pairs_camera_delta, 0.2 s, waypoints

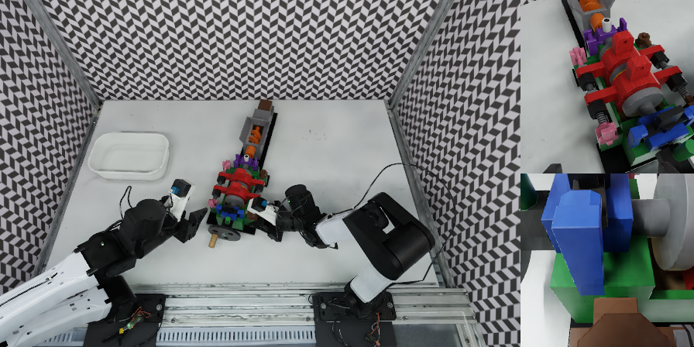R -19 142 903, -85 8 53, 23 -83 51, 14. L -168 83 777, 48 -36 80, 83 49 -28, 55. Camera 880, 1 -52 -85

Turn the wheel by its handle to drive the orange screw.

R: position x=-8 y=+26 z=-15 rotation rx=-3.0 ry=-3.7 rz=-3.2 grip=-14 | L: grip=+1
